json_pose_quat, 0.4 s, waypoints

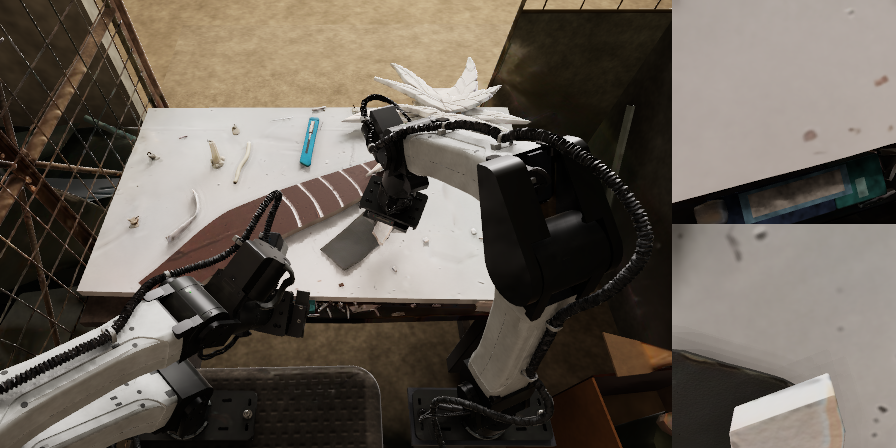R 319 -93 45, 12 6 -99, -38 -92 -10, 31. L 165 93 34, 44 -25 -87, -25 -96 15, 93. Camera -117 -8 705, 55 1 -84, 0 -100 -1
{"right": {"position": [0.319, -0.093, 0.045], "rotation": [0.043, -0.978, 0.195, -0.055], "gripper": 0.031}, "left": {"position": [0.165, 0.093, 0.034], "rotation": [0.103, 0.960, -0.103, 0.238], "gripper": 0.093}}

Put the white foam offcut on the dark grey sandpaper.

{"right": {"position": [0.337, -0.049, 0.042], "rotation": [0.064, -0.922, 0.380, -0.049], "gripper": 0.026}, "left": {"position": [0.163, 0.096, 0.030], "rotation": [0.095, 0.964, -0.104, 0.228], "gripper": 0.094}}
